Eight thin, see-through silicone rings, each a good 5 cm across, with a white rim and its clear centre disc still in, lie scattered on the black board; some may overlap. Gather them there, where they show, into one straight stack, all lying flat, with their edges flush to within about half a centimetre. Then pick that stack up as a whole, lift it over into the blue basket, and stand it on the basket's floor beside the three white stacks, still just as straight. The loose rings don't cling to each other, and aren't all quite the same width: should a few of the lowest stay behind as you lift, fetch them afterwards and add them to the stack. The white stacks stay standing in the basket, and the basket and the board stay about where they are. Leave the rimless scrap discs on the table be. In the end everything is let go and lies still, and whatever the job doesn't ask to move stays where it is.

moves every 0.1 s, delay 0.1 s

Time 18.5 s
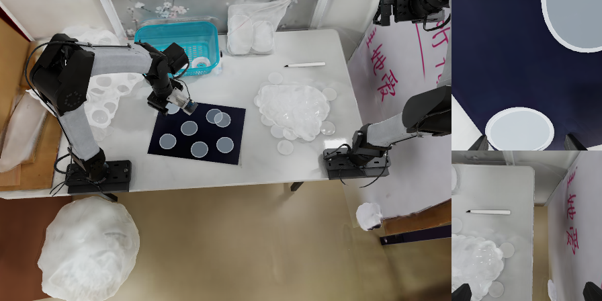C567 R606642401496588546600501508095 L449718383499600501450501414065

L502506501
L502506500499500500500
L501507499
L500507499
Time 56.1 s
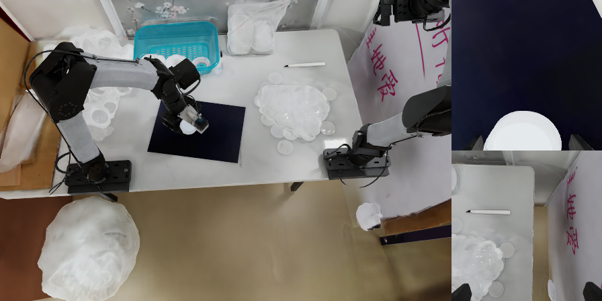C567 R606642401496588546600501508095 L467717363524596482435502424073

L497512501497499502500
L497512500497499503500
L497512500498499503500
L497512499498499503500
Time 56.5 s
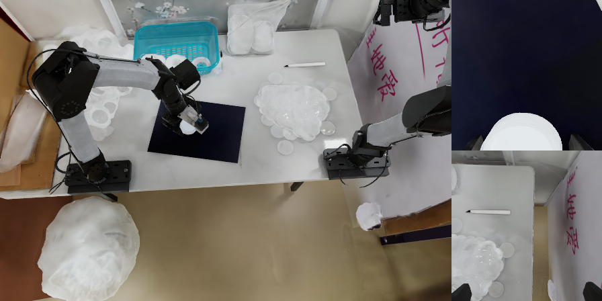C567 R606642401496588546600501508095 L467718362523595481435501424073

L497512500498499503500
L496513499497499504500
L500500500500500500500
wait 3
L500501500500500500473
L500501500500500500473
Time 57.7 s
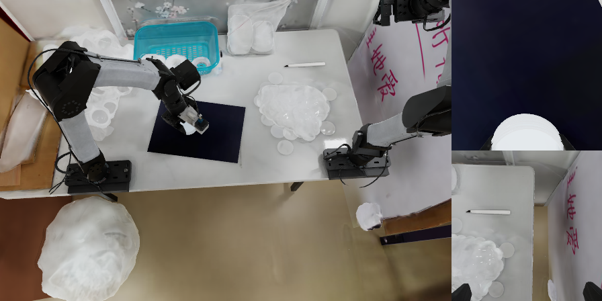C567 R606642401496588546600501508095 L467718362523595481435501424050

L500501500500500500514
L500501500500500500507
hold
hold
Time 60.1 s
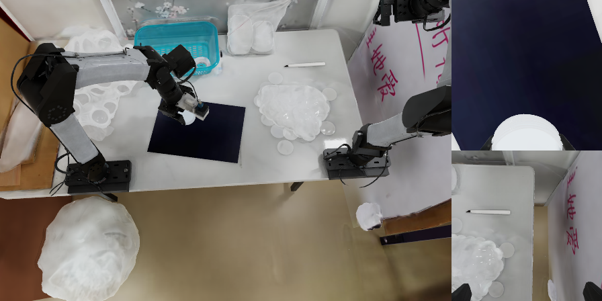C567 R606642401496588546600501508095 L467705366528595485450501413050

L497469530501469501500
L496470533502468501500
L496472536502468501500
L496475539502468500500
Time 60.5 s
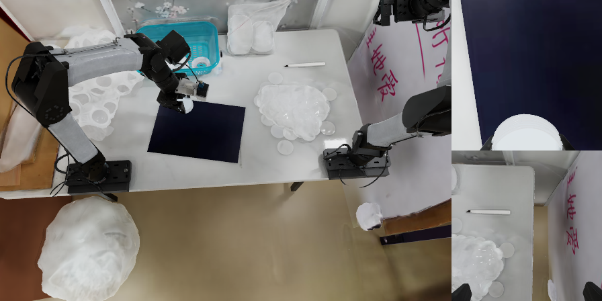C567 R606642401496588546600501508095 L466699374530595492476499403050

L496478541502468500500
L496483541502468501500
L496486542502468501500
L497491543501468502500
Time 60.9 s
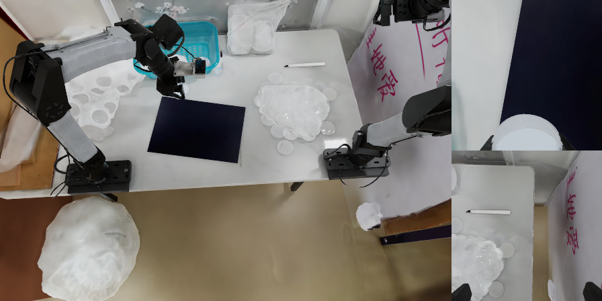C567 R606642401496588546600501508095 L464693383532595501505499400050

L496494544501468502500
L496496545501468502500
L495496545502468501500
L495496546502467501500
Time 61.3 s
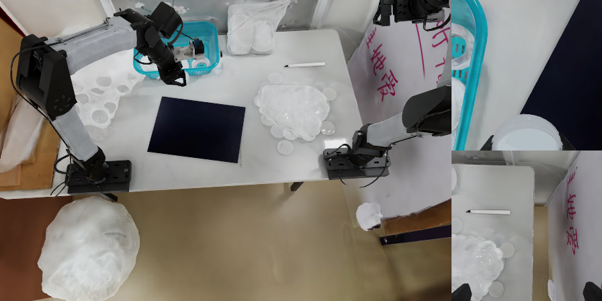C567 R606642401496588546600501508095 L463691394529595508533498406050

L495497547503467501500
L496497548503467501500
L495498548503467501500
L495497549503467501500
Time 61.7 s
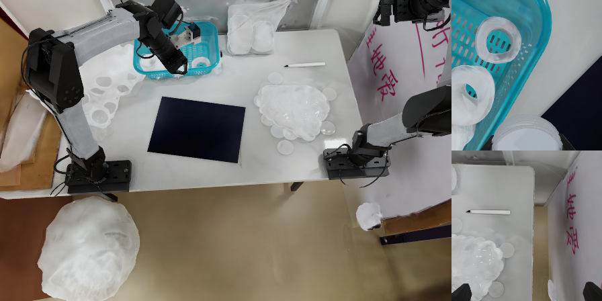C567 R606642401496588546600501508095 L462691405525596515558497419050

L493498548503467501500
L492499547503467501500
L491501545503467502500
L491502545503467502500
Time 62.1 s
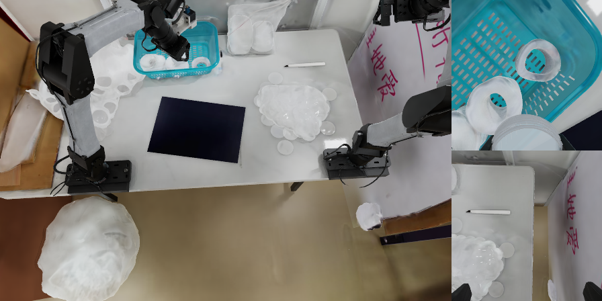C567 R606642401496588546600501508095 L462692417521595521579497438050

L490503545503466502500
L489505545502466502500
L488507545502467502500
L488516543502475503500
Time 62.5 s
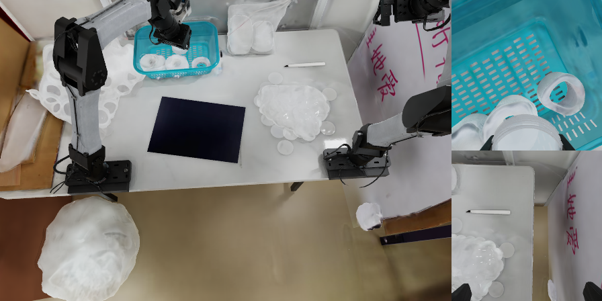C567 R606642401496588546600501508095 L461693428514596526593497463050

L487525541502483503500
L487529538502490503500
L489523532503493503500
L493520524504495502500
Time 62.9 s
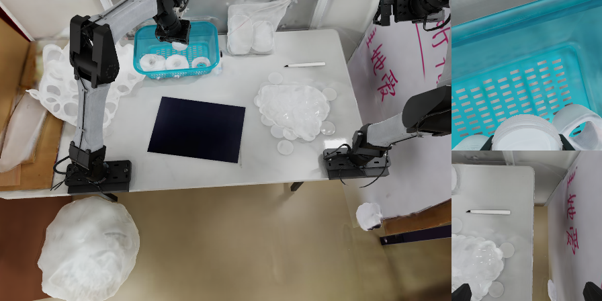C567 R606642401496588546600501508095 L459701438509596525597497477050

L497516517506497502500
L498516514506497501500
L497520511505497502500
L497518510505497502500
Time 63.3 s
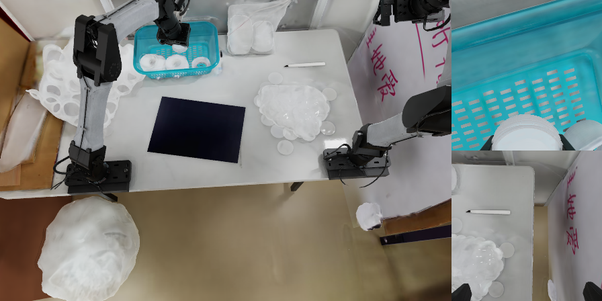C567 R606642401496588546600501508095 L458707440508596525598497478050

L498514512505497502500
L498513511505497502500
L497512511505497502500
L497514509504497503500
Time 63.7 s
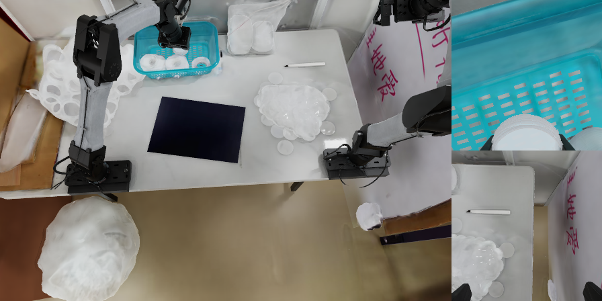C567 R606642401496588546600501508095 L458710440509596526598497478050

L496514508504497503500
L497511509504497502500
L496510508503497503500
L497507509503497503500
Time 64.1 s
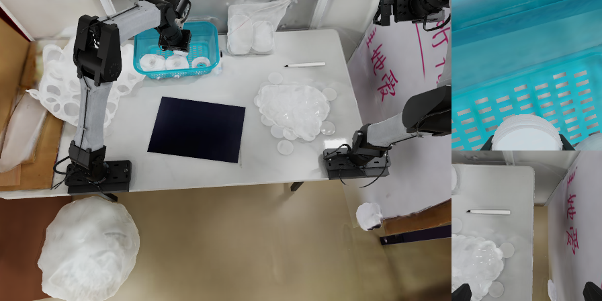C567 R606642401496588546600501508095 L458713440509596527598497478050

L497506509504497502500
L497505510504497502500
L497505509504497503500
L497504508503497503500
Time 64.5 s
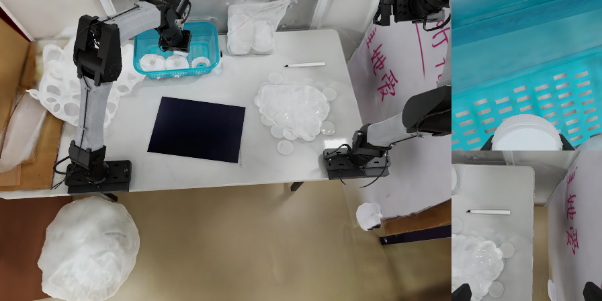C567 R606642401496588546600501508095 L458714440509596527598497478050

L497504508503497503500
L496504509503497503500
L496504509503497503500
L496504509503497503500
L497504508503497503500
L497504508503497503500
L498503508503498502500
L498501508503498501500
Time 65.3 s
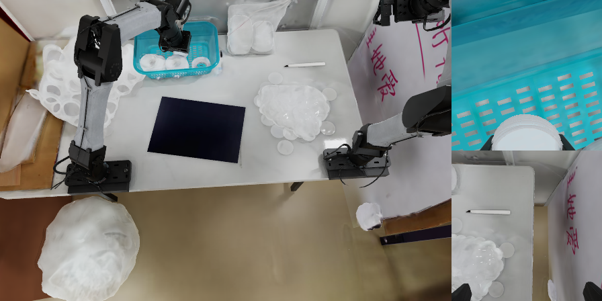C567 R606642401496588546600501508095 L457714440508596527598498479050

L499501508503498501500
L499500508503498501500
L499500507503498501500
L499501507503498501500
L499501507503498501500
L499501507503498501500
L499501507503498501500
L499501507503498502500
L499501506502498501500
L499501505
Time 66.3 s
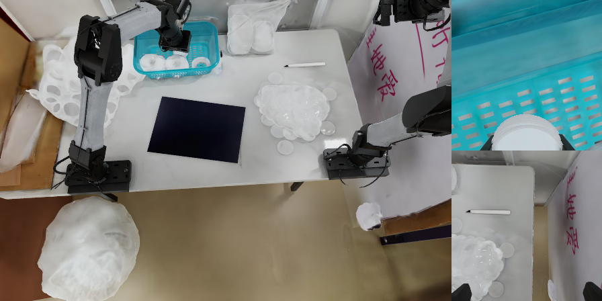C567 R606642401496588546600501508095 L457714441507596528598499480050

L499501505
L499500505
L499500505
L499503505
L499506506
L499508506
L499510506501499502500
L498511505
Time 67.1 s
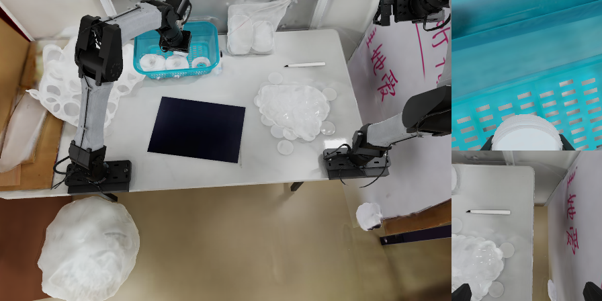C567 R606642401496588546600501508095 L457715441507596528598499480050

L498511506
L499509506
L498508505501499502500
L498508504
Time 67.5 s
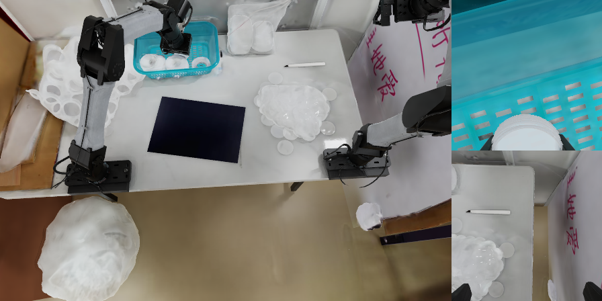C567 R606642401496588546600501508095 L457718441506596527598499480050

L500500500500500500500
hold
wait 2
L500501500500500500520
L500500500500500500520
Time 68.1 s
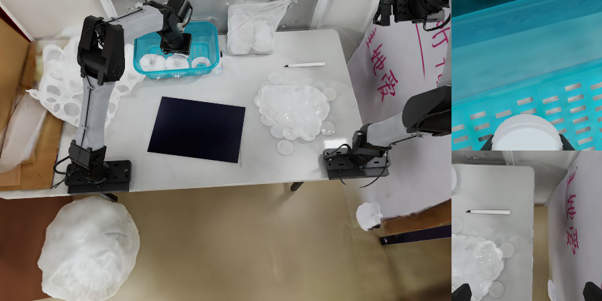C567 R606642401496588546600501508095 L457718441507596528598499480052

L499501500500500500513
hold
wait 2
L499480500
L499459500
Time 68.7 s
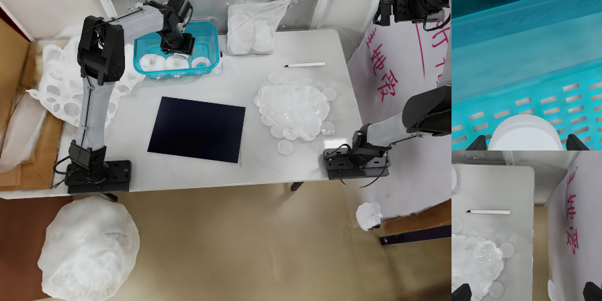C567 R606642401496588546600501508095 L458718441507596528598499480069

L498439498
L499424497
L495422484
L491421473
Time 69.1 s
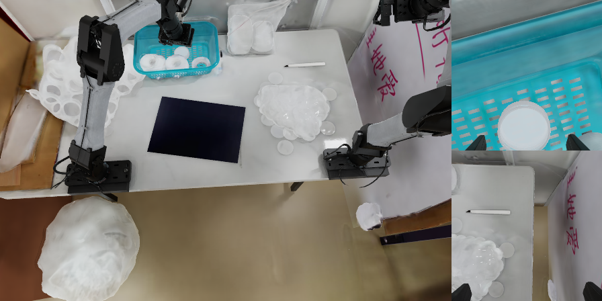C567 R606642401496588546600501508095 L458706442506596527598499480069

L492440475
L495459484
L499478492
L499487496
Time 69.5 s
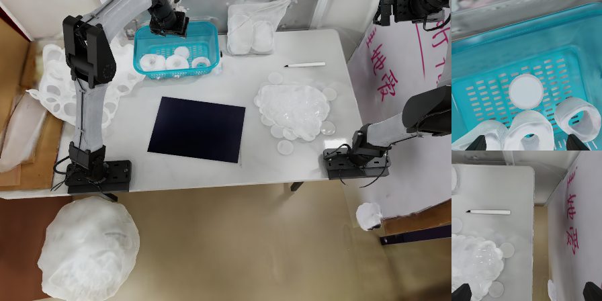C567 R606642401496588546600501508095 L456692437506596527598499480069

L500487498
L501487499
L501486500
L501486500
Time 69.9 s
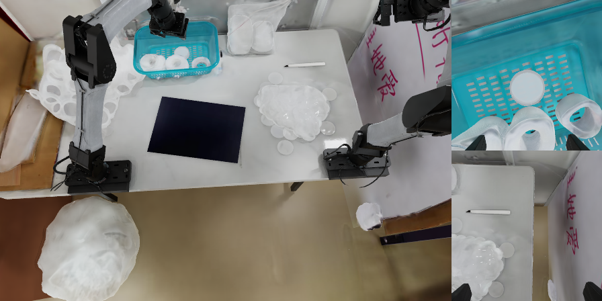C567 R606642401496588546600501508095 L455692436506597525598500480069

L501486500
L501486500
L501486500
L502486500
L502486500
L502487501
L501489501
L500489501
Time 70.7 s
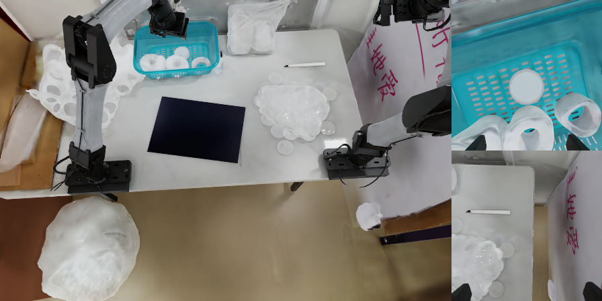C567 R606642401496588546600501508095 L456691435506597525598499480069

L500489501
L500489501
L501489501
L500489501
L500489501
L500489501
L501489501
L501489501
L500489501
L500489501
L500489501
L500489501
L501489501
L500490501
L500491501
L500494501
L501495501
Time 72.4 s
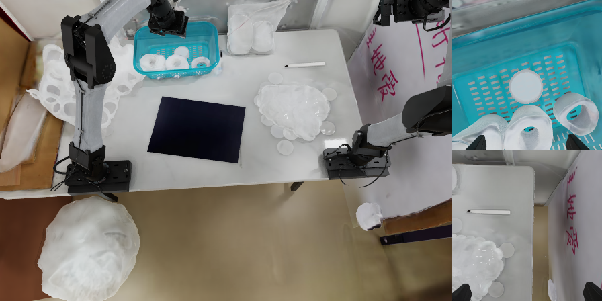C567 R606642401496588546600501508095 L456690435506596526598499480069

L500495501
L500495501
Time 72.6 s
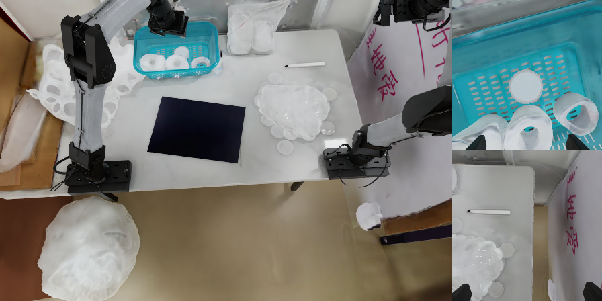C567 R606642401496588546600501508095 L456690435506596526598499480069

done
